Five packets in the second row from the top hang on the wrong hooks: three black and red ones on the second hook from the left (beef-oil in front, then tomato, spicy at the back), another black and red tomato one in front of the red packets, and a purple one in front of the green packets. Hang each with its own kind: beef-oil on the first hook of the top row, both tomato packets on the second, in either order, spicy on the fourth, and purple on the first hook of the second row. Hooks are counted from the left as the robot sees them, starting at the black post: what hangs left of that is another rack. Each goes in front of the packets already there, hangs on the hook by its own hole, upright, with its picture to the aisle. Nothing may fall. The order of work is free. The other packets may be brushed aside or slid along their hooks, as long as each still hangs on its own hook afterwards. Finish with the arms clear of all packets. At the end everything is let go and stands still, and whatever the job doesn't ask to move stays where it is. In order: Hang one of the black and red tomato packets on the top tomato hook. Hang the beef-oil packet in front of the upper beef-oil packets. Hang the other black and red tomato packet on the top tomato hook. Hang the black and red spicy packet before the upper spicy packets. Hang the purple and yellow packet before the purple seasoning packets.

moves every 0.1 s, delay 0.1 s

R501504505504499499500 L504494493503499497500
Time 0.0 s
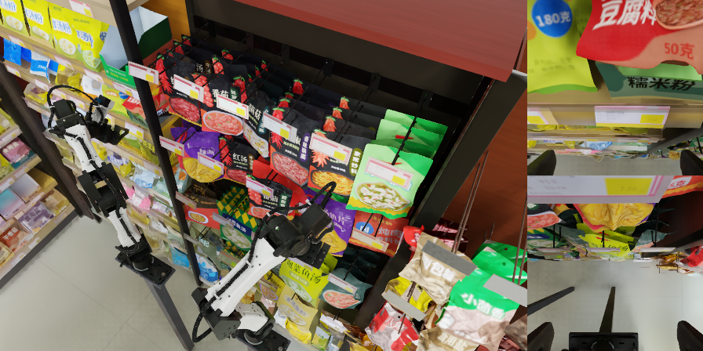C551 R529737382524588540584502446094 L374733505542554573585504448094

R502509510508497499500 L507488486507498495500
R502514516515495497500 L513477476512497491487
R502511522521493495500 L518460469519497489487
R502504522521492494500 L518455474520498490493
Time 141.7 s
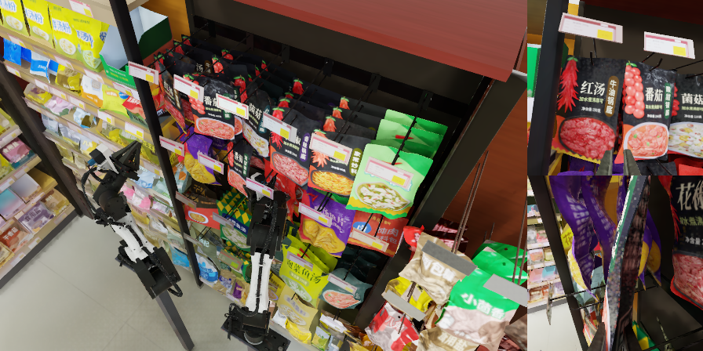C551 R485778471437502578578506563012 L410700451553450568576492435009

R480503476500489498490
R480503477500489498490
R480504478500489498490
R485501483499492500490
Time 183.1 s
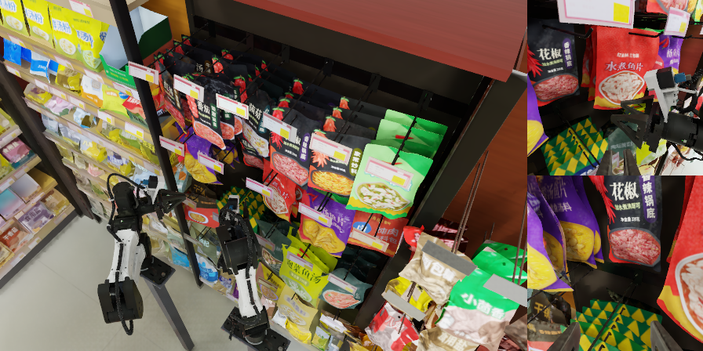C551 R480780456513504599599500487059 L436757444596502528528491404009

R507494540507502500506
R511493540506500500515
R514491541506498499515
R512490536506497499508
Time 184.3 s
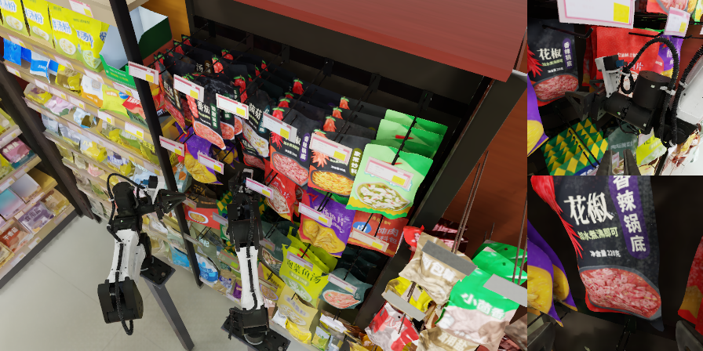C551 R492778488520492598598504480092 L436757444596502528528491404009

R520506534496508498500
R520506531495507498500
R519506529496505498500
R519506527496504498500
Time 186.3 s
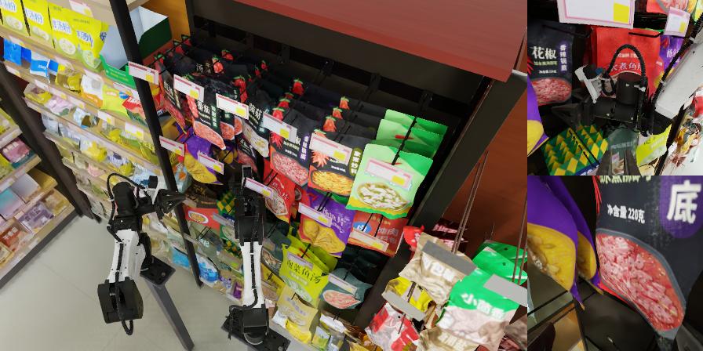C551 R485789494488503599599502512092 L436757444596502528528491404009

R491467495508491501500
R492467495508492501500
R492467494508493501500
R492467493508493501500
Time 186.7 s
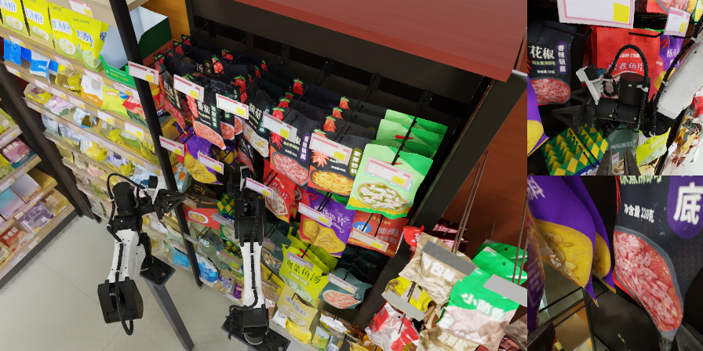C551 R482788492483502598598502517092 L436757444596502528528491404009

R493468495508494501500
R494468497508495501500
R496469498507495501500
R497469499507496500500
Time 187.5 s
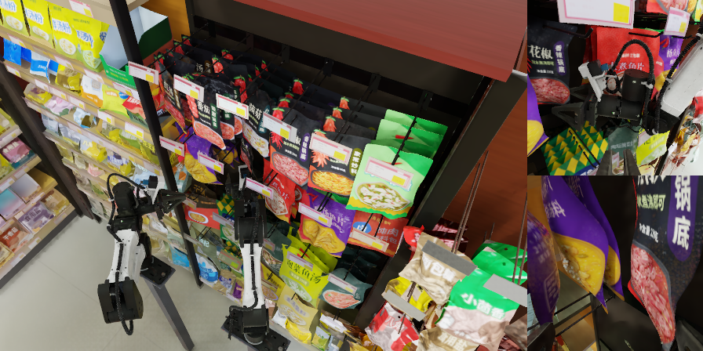C551 R480781491478497598598502522092 L436757444596502528528491404009

R501495500
R501502501
R500503501
R500503501
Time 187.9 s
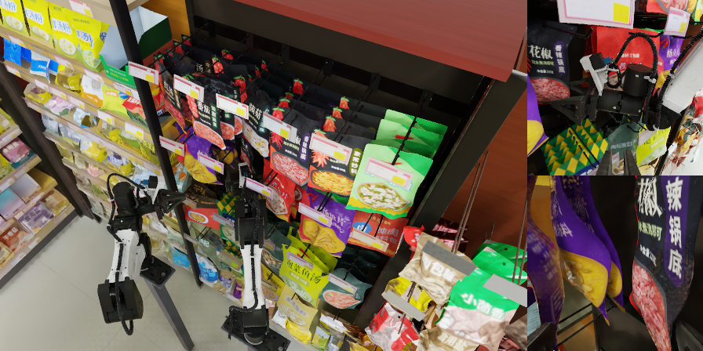C551 R481779491477495597597501523092 L436757444596502528528491404009

R500503501
R500503501
R500503501
R500503501
R500503501
R500503501
R500502501
R503503504500505500500
R506502507500509500500
R512502513500515500500
R517502518500521500500
R519505523499523500500
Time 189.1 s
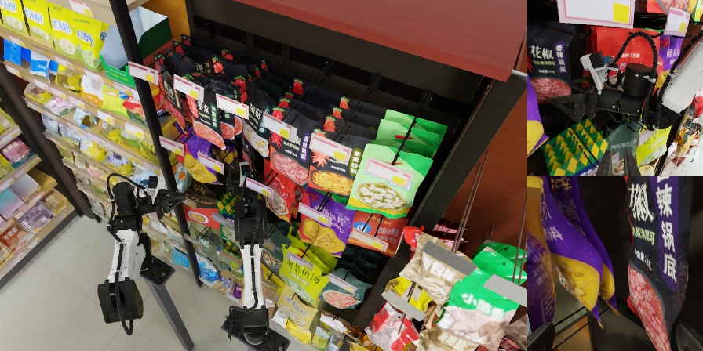C551 R483777493486492599599502514092 L436757444596502528528491404009

R522513524497523500500
R523520523494519499500
R523524521493515499500
R517524515492510498500
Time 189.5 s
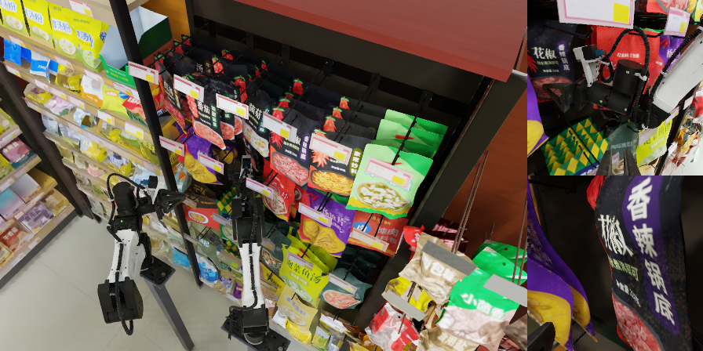C551 R488774500502489599600503499092 L436757444596502528528491404009

R509524507492501498500
R502524500492494497500
R503523498493491497486
R502523496493489498486
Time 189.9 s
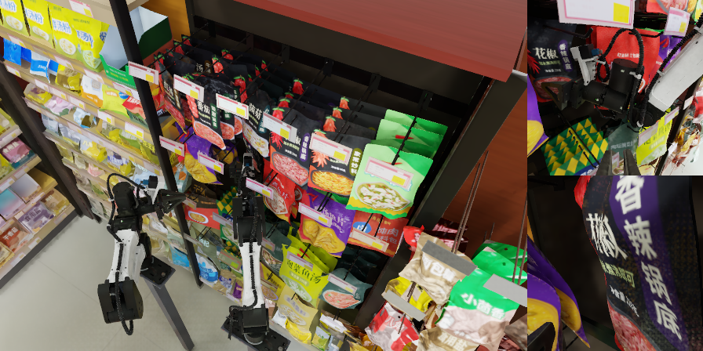C551 R490774501500489599600502500087 L436757444596502528528491404009

R502523495493489498476
R501522495493490498483
R502519495493491498474
R503518495493491499483
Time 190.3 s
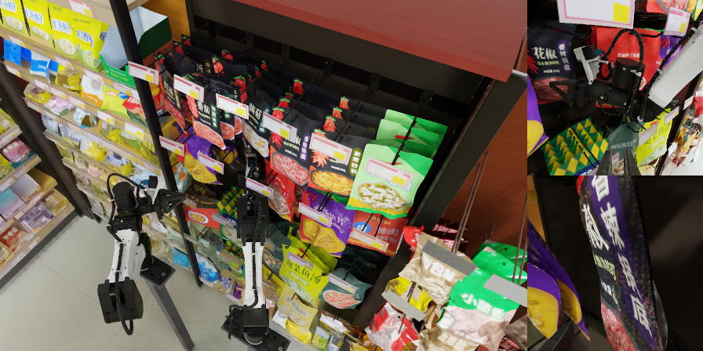C551 R491776501490490599600501510055 L436757444596502528528491404009

R504518495493491499475
R503517495493491499483
R503517495493491500475
R502516495493491500483
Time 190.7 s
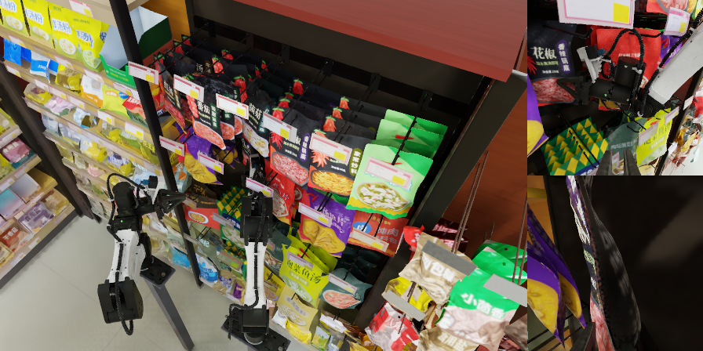C551 R492776500483491598599500517026 L436757444596502528528491404009

R502516496493492500483
R501516496493494500486
R501516497493496501486
R501516498493497501486
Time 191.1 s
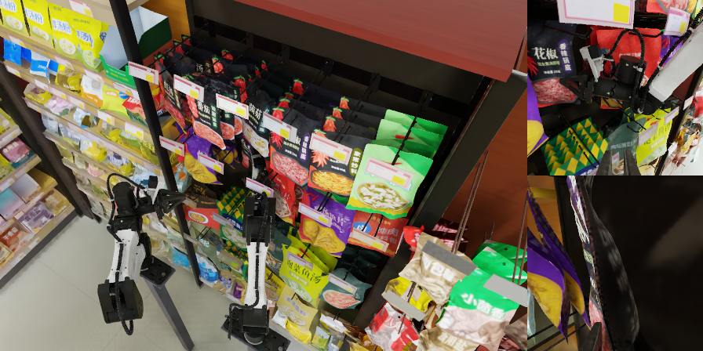C551 R493776499477491597597500523020 L436757444596502528528491404009

R501516498493498500487
R501516498493499500490
R501516499493499500490
R501516499493499500490
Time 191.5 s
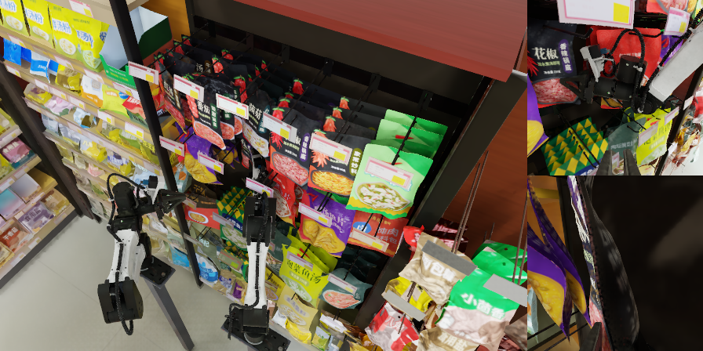C551 R493776499476491597597500524020 L436757444596502528528491404009

R501516499493499500490
R501516499493500500490
R501515499493500500490
R500514499494501500490
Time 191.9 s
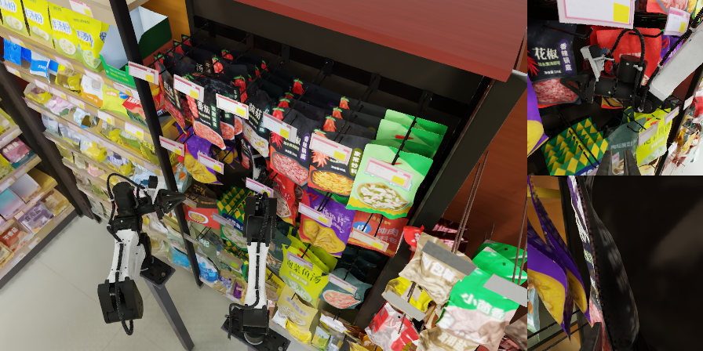C551 R493776499475492596597500525020 L436757444596502528528491404009

R500514499495501501490
R501513500495501501490
R501513500496501501490
R501513500496501500490
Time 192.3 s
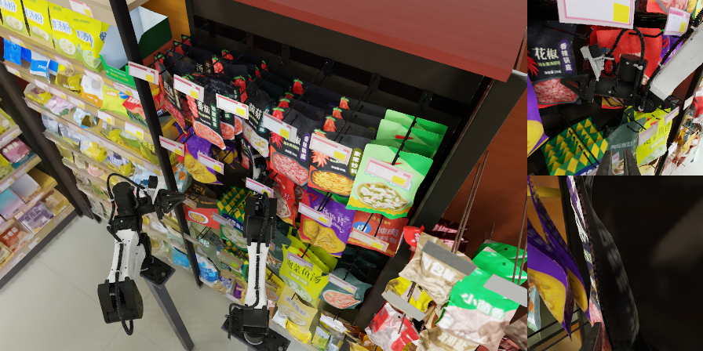C551 R493776499475493597597500525020 L436757444596502528528491404009

R500513500496501500490
R500513500496500500490
R500512500496500500490
R500512500496500500490
R500512500496500500490
R500512500496500500490
R500512500496500500490
R500512500496500500490
R500512500496500500490
R500512499496500500490
R500512500496500501490
R500508499497500500490
R500505499
R501500498498499499490
R501495498499499498490
R502494499
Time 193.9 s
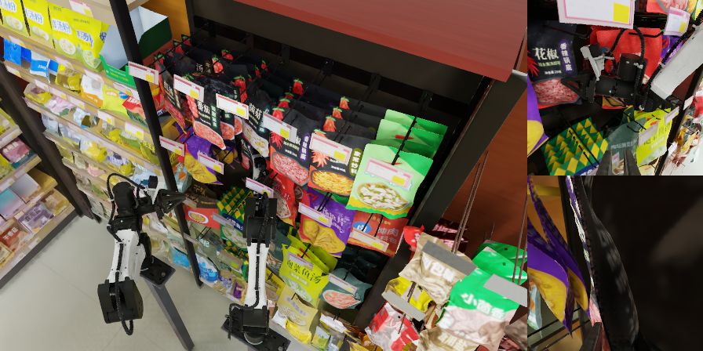C551 R493776498475494597597501525020 L436757444596502528528491404009

R502494499
R502494500
R502494499502498498490
R501494497502497498490
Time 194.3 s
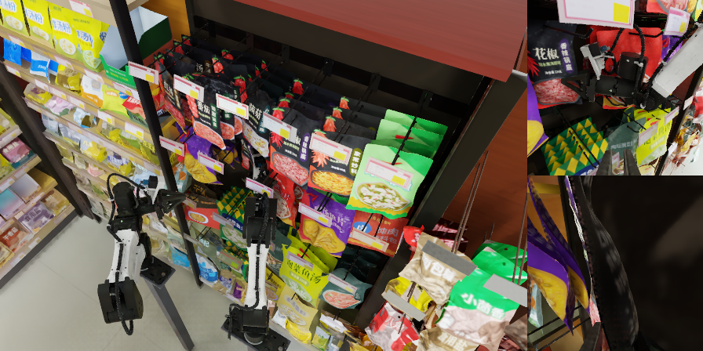C551 R493776498475496597597501525020 L436757444596502528528491404009

R500494494502495497490
R500494491502494496490
R499494489502492496490
R499494490503493496490
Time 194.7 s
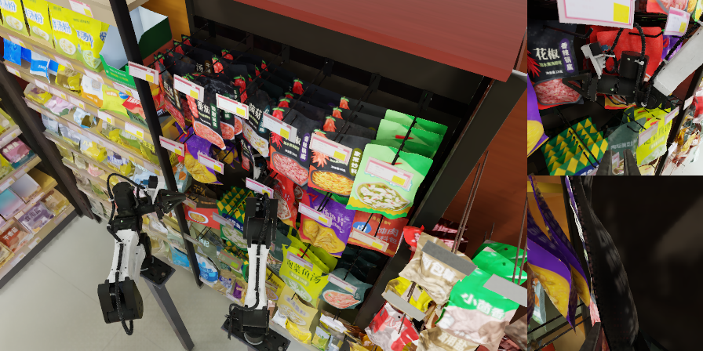C551 R493776497472497596596501528020 L436757444596502528528491404009

R498495491503493496490
R498495491504494496490
R498495492504494496490
R499495494504495496490
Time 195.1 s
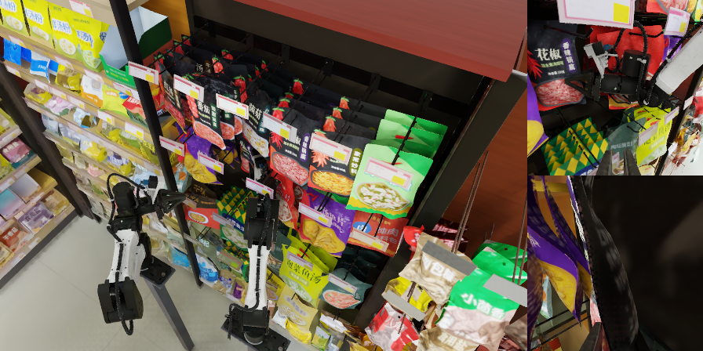C551 R492775495468498595595501532020 L436757444596502528528491404009

R499495495504496496490
R499495496504497496490
R499495496504497496490
R499495496504497496490
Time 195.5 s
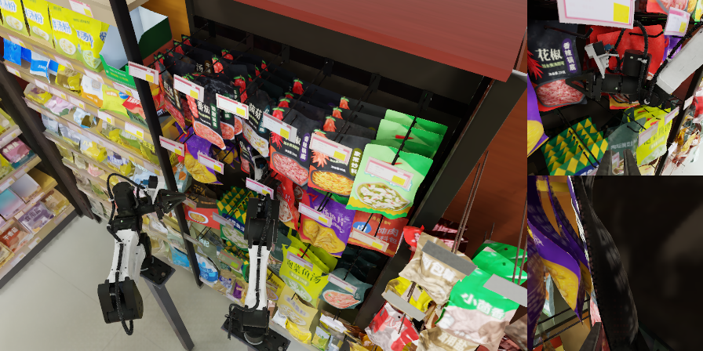C551 R492775495467498594594500533020 L436757444596502528528491404009

R499495496504497497490
R499495496504497497490
R499495496504497497490
R499494496504497497490
R499495496504497497490
R499495496504497497490
R499495496504497497490
R499492497504496497490
R499489497504496496490
R499488497504495496490
R499487498504495496490
R498487497505495497490
R497487496505495496490
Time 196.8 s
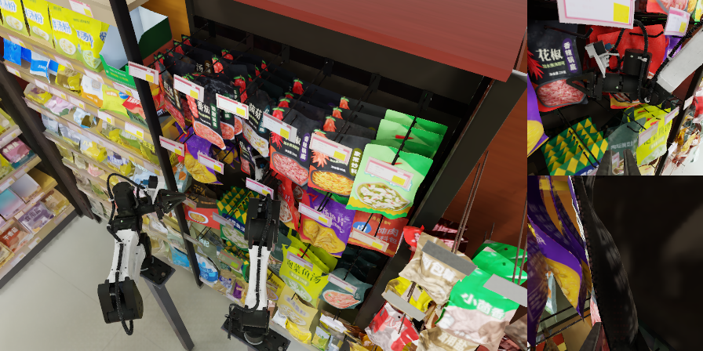C551 R492775494466499594594501534020 L436757444596502528528491404009

R496487492506494496490
R494488488506493496490
R491488484507492496490
R490489481507491495490
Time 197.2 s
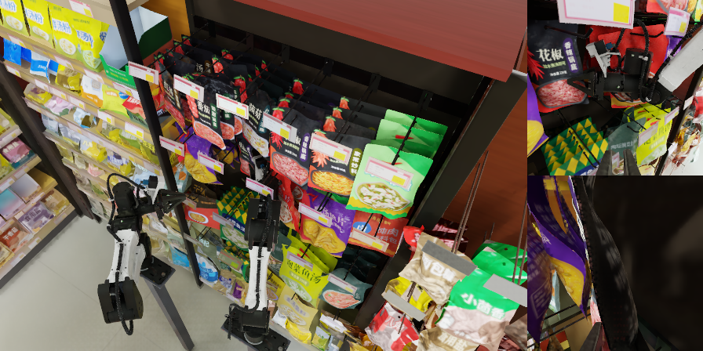C551 R492775493464500593593501536020 L436757444596502528528491404009

R487489478507491495490
R485490476508490495490
R485491480508490496490
R484492481508490496490
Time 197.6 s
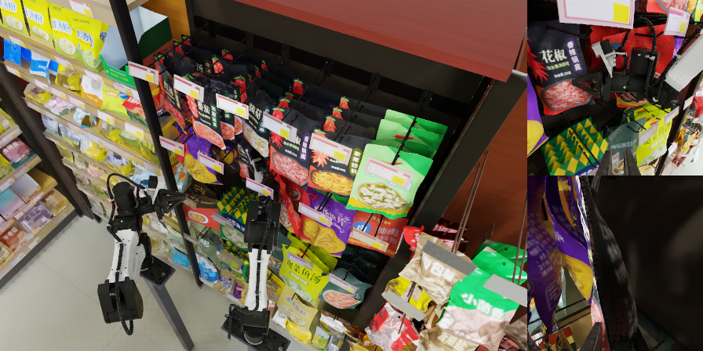C551 R491774488462500593593500538020 L436757444596502528528491404009

R483492481508490496490
R483491481507490496490
R482491481507489495490
R482492484507489495490
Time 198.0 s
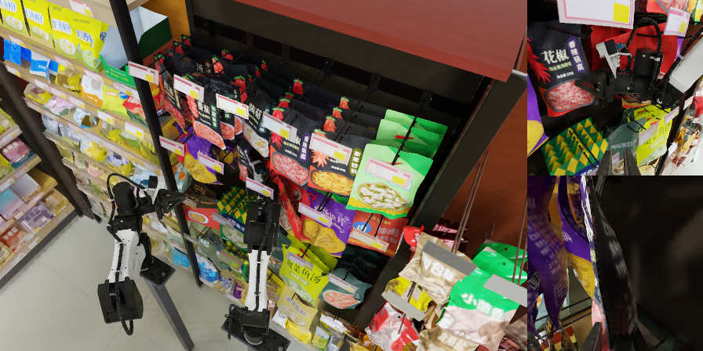C551 R490774486461499592592500539020 L436757444596502528528491404009

R481493484507489495490
R480493483508488495490
R479493481508488495490
R480493483507488495490
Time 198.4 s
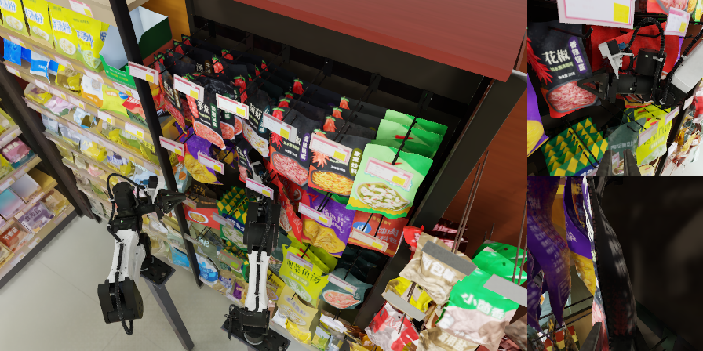C551 R490774484461498592592500539020 L436757444596502528528491404009

R481494485506488495490
R482494487506489495490
R481494487506489495490
R481494488506488495490
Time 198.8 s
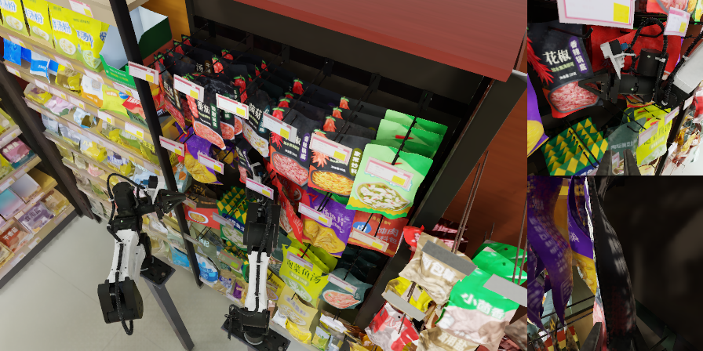C551 R490773484461498592592500539020 L436757444596502528528491404009

R482494488506489495490
R482495488506489495490
R482495488506489495490
R482494489506489495490
R482494489506489495490
R482495489506489495490
R482495488506489495490
R482495488506489495490
R482494489506489495490
R482494489506489495490
R500500500500500500490
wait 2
R497501499
R498500500501498500490
R498499501501496500490
R499497502503494500490
R500495504504492499490
R500494505506488500490
R501492506507485500490
R500492506509482500490
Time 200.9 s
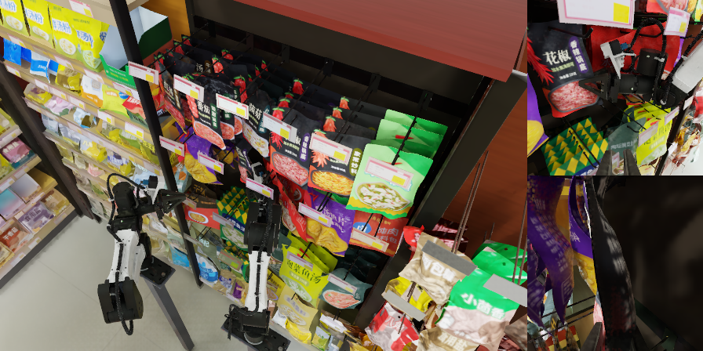C551 R490774485458498591591499542020 L436757444596502528528491404009

R499490504509480501490
R498489502510480501490
R498488499509481501490
R498487496509483500490
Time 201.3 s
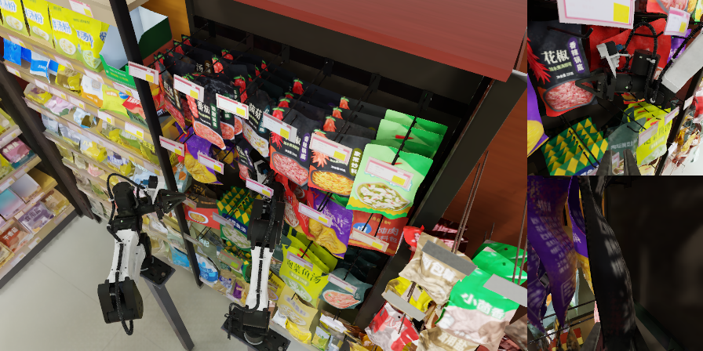C551 R491774488450494587587501550020 L436757444596502528528491404009

R498487494509486498490
R498487493509487498490
R499488493509488497490
R499488493509488497490
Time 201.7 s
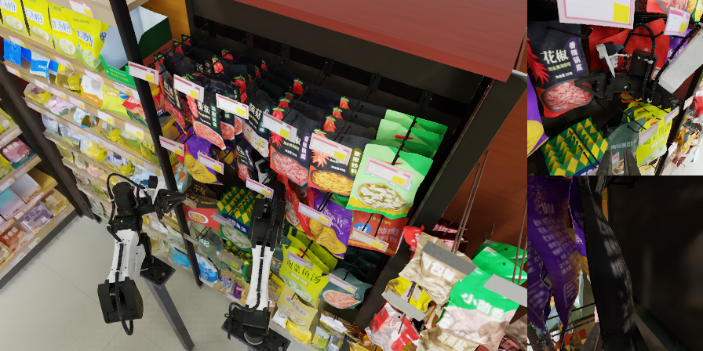C551 R491775488448494585585503552020 L436757444596502528528491404009

R498487493509488497490
R498487492508489497490
R497487491507490496490
R497488490507491496490
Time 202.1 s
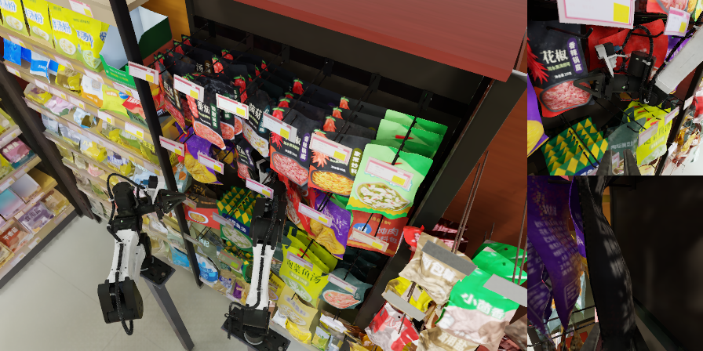C551 R491775489446492584584503554020 L436757444596502528528491404009

R497488490507492496490
R497488490507492496490
R497488490507493496490
R497488491507494496490
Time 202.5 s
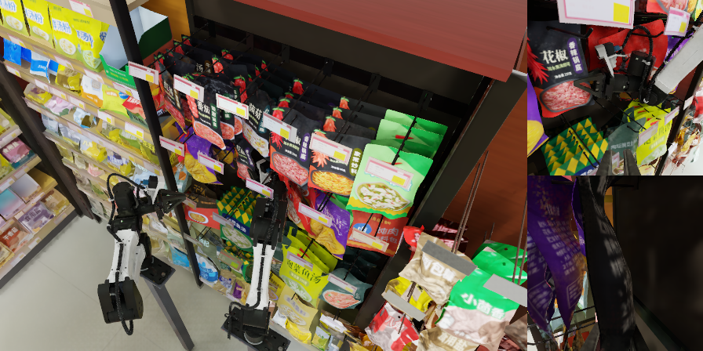C551 R490775488444492583583503556020 L436757444596502528528491404009

R497488492507494496490
R498488492507495496490
R496487493507495496490
R495485494507495496490
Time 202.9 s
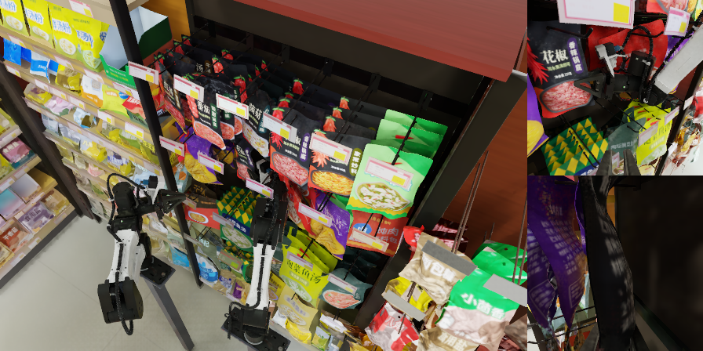C551 R490775488444492582582503557019 L436757444596502528528491404009

R495484495507495496490
R494483495506495496490
R493484494507494496490
R492484492507493496490
R491484489508492496490
R489485487509491496490
R488485484509489496490
R488485484509489496490
R486485482510488495490
R485486479511487495490
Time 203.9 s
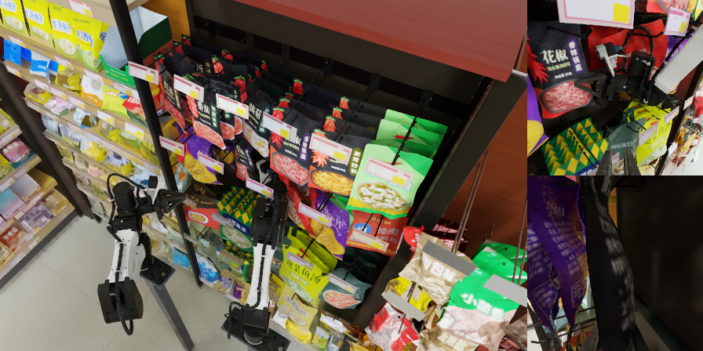C551 R490775488443491581581504558020 L436757444596502528528491404009

R485486480511487495490
R486486480511487494490
R486486481511488494490
R486486481511488494490
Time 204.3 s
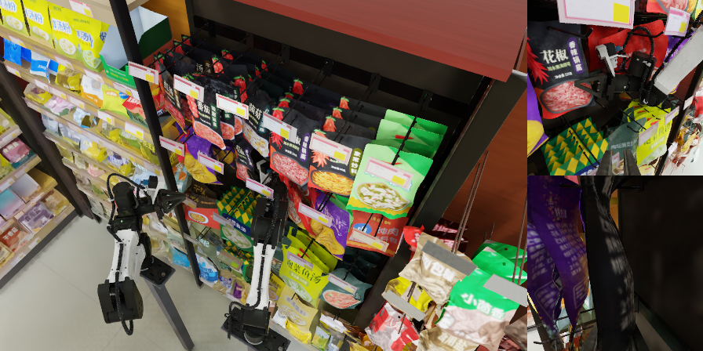C551 R490774487442490581581505559020 L436757444596502528528491404009

R486486481511488493490
R486486482511489493490
R486487482510489493490
R486486482511489493490
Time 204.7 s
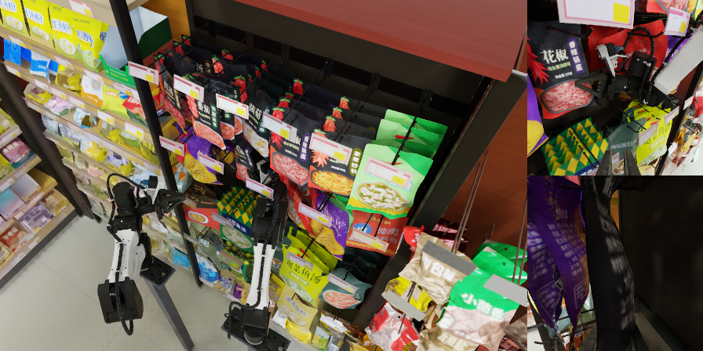C551 R490774487442490581581505559020 L436757444596502528528491404009

R486486482511489493490
R486486482510489493490
R486487482510489493490
R486487482510489493490
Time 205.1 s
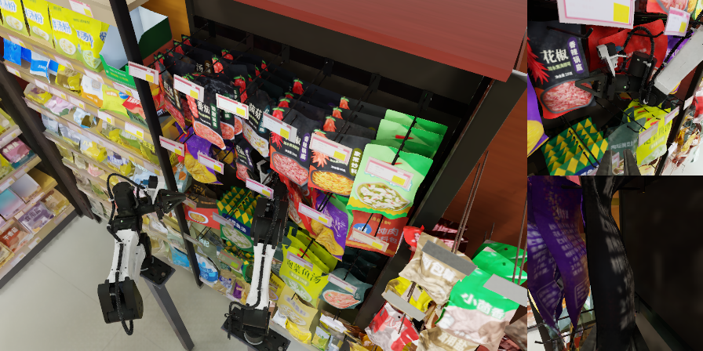C551 R490774487441490580580504559020 L436757444596502528528491404009

R486487482510489494490
R486487483510489494490
R486487483510490494490
R486487483510490494490
